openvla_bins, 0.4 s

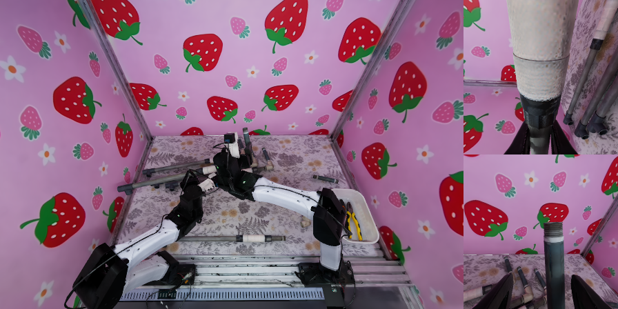R 41 -37 772, 32 -70 64, 91 6 -40, 63. L -172 85 823, -24 -63 73, 18 72 68, 21. Camera 894, -2 -64 -77

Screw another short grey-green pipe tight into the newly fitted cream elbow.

148 164 118 104 119 130 174 130 144 136 91 131 135 0
